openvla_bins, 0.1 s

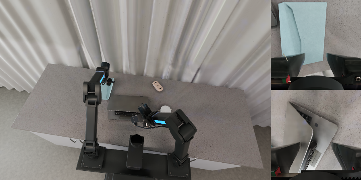R 57 178 1101, -15 6 99, 26 96 -2, 73. L -264 -57 1241, -26 26 93, -95 -26 -19, 50. Camera 1128, 2 -52 -86

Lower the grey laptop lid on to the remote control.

128 136 133 126 128 126 219 136 127 130 128 128 128 122
